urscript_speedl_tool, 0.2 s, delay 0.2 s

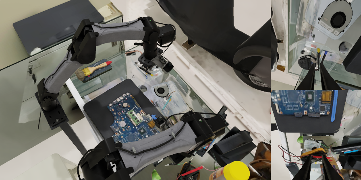R 140 740 202, -7 99 8, 79 1 61, 28. L 77 798 616, 9 99 4, -64 9 -76, 15. Camera 872, 0 85 52, 100 0 0

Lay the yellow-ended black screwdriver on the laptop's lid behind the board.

speedl(in_tool([0.000, 0.000, 0.000, 0.00, 0.00, 0.00]), a=5) # right
rq_move(179) # right
speedl(in_tool([0.004, -0.005, 0.022, -0.03, -0.01, -0.04]), a=5) # left
rq_move(211) # left
